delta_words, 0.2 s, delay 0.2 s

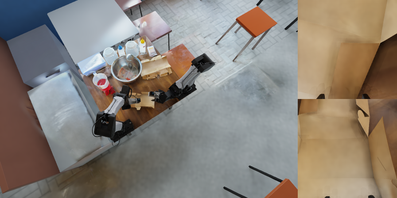R 36 1087 357, -72 69 10, 8 -7 99, 40. L -171 1104 302, 3 100 8, 18 7 -98, 40. Camera 1128, 0 95 30, 100 0 0

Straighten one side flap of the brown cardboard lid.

R left 30 down 10 near 13 tipnear 3 ccw 1 tipleft 3 open 1 L right 2 up 5 away 2 tipnear 1 cw 12 tipleft 3 open 1
